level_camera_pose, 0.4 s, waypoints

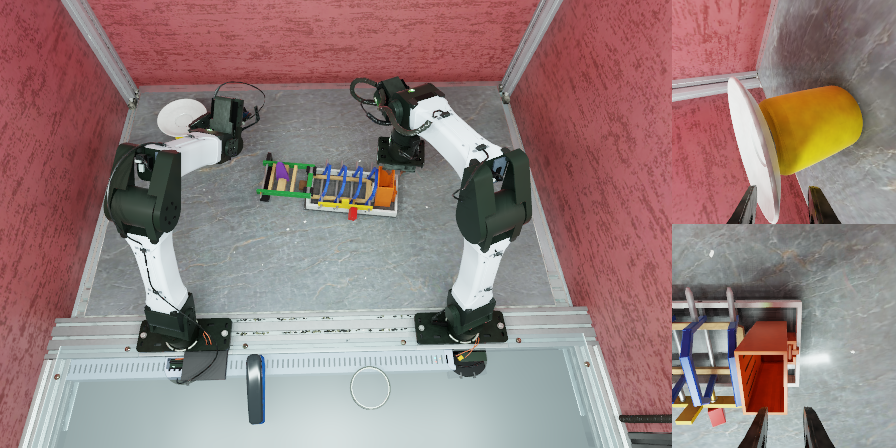R 145 786 545, 1 100 8, 99 0 -10, 25. L -350 804 677, -63 49 60, 34 87 -35, 33. Camera 917, 0 89 46, 100 0 0
R536697386501600508599500490025 L413701419437549560534587465033

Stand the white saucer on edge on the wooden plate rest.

R536697386501600508599500490026 L413700420437549560534587466034
